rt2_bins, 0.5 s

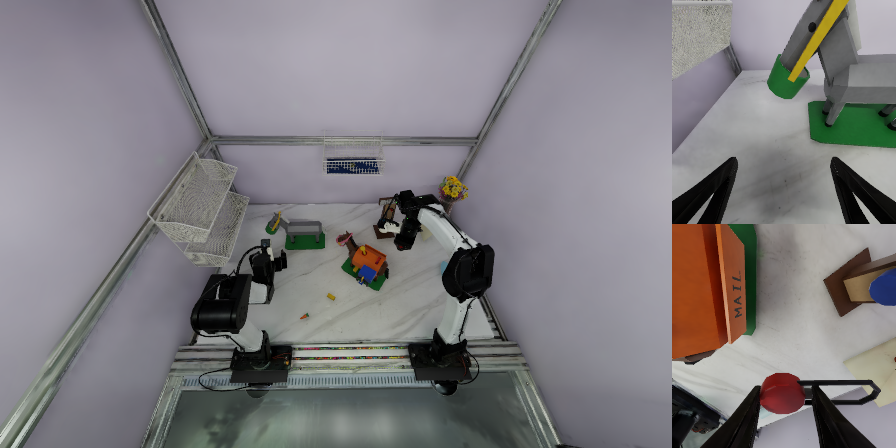R 375 -220 158, 8 -1 -100, 88 -46 8, 48. L 380 329 80, 91 14 -39, 12 -99 -7, 95. Camera -125 63 892, 63 -2 -77, -1 -100 1

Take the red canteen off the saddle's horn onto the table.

0 131 119 88 127 136 141 241 128 128 128 128 128 128 0
